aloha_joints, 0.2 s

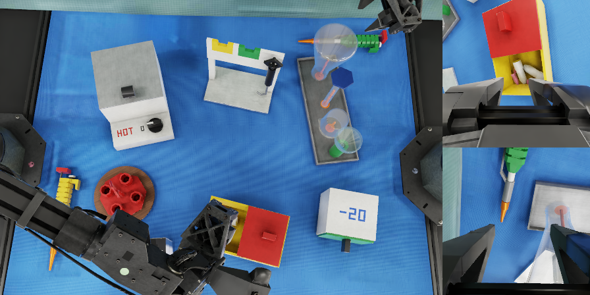R joints -64 -2 26 12 60 96, 296 -283 132, 2 20 -98, -97 -23 -7, 45. L joints -27 22 2 29 60 -14, -135 -1 111, 31 -34 -89, -83 37 -43, 32. Camera -180 4 819, 27 0 -96, 3 -100 1
[-0.466, 0.381, 0.027, 0.509, 1.042, -0.242, 0.47, -1.125, -0.028, 0.455, 0.205, 1.040, 1.671, 0.67]

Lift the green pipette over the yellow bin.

[-0.466, 0.381, 0.027, 0.509, 1.042, -0.242, 0.49, -1.134, 0.085, 0.466, 0.161, 0.971, 1.776, 0.69]
